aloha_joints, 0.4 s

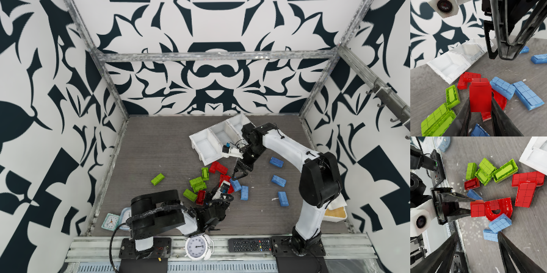R joints 25 109 89 -75 -36 -40, 262 -69 144, -32 51 -80, 80 -30 -51, 64. L joints -75 106 26 56 -51 -6, 226 -11 88, 90 -35 -25, -40 -89 -19, 31. Camera -97 63 884, 61 0 -79, -1 -100 -1
[-1.300, 1.842, 0.460, 0.979, -0.881, -0.107, 0.34, 0.441, 1.901, 1.549, -1.310, -0.630, -0.698, 0.70]

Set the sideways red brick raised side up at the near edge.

[-1.309, 1.834, 0.453, 1.070, -0.881, -0.074, 0.21, 0.444, 1.907, 1.578, -1.314, -0.690, -0.694, 0.69]
